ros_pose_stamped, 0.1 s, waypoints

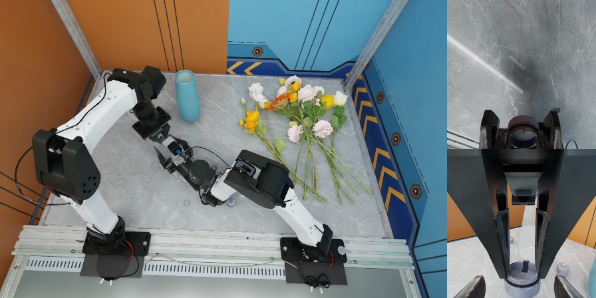R 296 183 125, 68 72 15, 71 -70 11, 59. L 299 187 151, 0 -14 -99, 71 -70 10, 22. Camera -139 -12 837, 51 0 -86, 3 -100 2
right_pose: {position: {x: 0.2955, y: 0.1828, z: 0.1250}, orientation: {x: -0.584, y: -0.290, z: -0.713, w: 0.259}}
right_gripper: {position: 0.0594}
left_pose: {position: {x: 0.2994, y: 0.1872, z: 0.1515}, orientation: {x: 0.921, y: 0.383, z: -0.028, w: 0.065}}
left_gripper: {position: 0.0223}

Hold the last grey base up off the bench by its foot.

right_pose: {position: {x: 0.2965, y: 0.1823, z: 0.1243}, orientation: {x: -0.582, y: -0.290, z: -0.716, w: 0.254}}
right_gripper: {position: 0.0595}
left_pose: {position: {x: 0.2987, y: 0.1876, z: 0.1522}, orientation: {x: 0.921, y: 0.383, z: -0.029, w: 0.067}}
left_gripper: {position: 0.0095}
